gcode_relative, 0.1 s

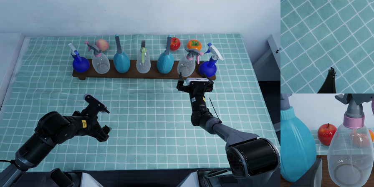R 429 -250 170, 98 -4 -21, -5 -100 -2, 99. L 193 135 234, 29 -26 -92, -61 -79 3, 71. Camera 22 -18 857, 43 1 -90, -1 -100 -2

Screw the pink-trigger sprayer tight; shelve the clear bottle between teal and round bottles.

M2
